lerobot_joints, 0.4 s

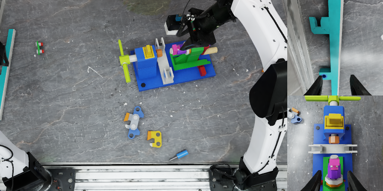R joints 14 121 114 -77 -31 -88, 396 -121 161, -5 53 -85, 98 20 6, 44. L joints 25 121 96 -65 1 24, 373 480 58, 1 -1 -100, 2 -100 1, 47. Camera 3 6 815, 32 -1 -95, -1 -100 1
{"right_j1.pos": 13.7, "right_j2.pos": 121.5, "right_j3.pos": 113.9, "right_j4.pos": -77.1, "right_j5.pos": -31.3, "right_j6.pos": -87.8, "right_grip.pos": 47, "left_j1.pos": 25.2, "left_j2.pos": 121.1, "left_j3.pos": 96.3, "left_j4.pos": -65.2, "left_j5.pos": 0.5, "left_j6.pos": 23.8, "left_grip.pos": 50}

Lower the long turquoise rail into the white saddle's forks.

{"right_j1.pos": 13.7, "right_j2.pos": 121.5, "right_j3.pos": 113.9, "right_j4.pos": -77.1, "right_j5.pos": -31.3, "right_j6.pos": -87.8, "right_grip.pos": 47, "left_j1.pos": 25.3, "left_j2.pos": 121.9, "left_j3.pos": 91.9, "left_j4.pos": -60.1, "left_j5.pos": 0.5, "left_j6.pos": 23.9, "left_grip.pos": 50}
